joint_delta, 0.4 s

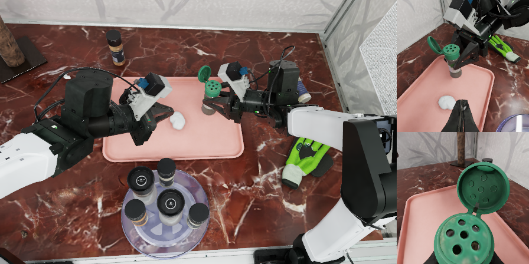R joints 7 105 52 18 -57 -29, 398 -112 116, 34 89 -31, 93 -37 -3, 36. L joints -34 86 50 9 29 14, 316 -5 177, 38 -84 -40, -91 -42 1, 0. Camera 7 -1 711, 43 -11 -89, -6 -99 10

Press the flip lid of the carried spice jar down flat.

R520422446415434417464
